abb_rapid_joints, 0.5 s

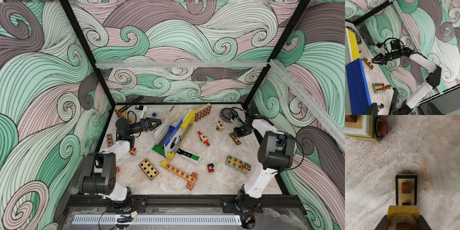R joints -14 110 80 -48 -8 -33, 398 -377 62, 24 9 -97, 34 -94 0, 30. L joints -2 87 42 62 73 -78, 336 132 285, 25 -96 8, -47 -5 88, 53. Camera -116 52 876, 65 1 -76, 0 -100 -1
T_ROB_R: MoveAbsJ [-14.0,109.5,80.3,-48.1,-8.1,-32.9], vmax, fine, tool0;
T_ROB_R: g_MoveTo 30.0;
T_ROB_L: MoveAbsJ [-2.0,87.2,42.2,61.9,73.1,-78.2], vmax, fine, tool0;
T_ROB_L: g_MoveTo 52.8;

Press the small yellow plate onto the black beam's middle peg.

T_ROB_R: MoveAbsJ [-14.5,109.8,79.4,-47.2,-8.6,-33.5], vmax, fine, tool0;
T_ROB_R: g_MoveTo 0.0;
T_ROB_L: g_MoveTo 53.5;
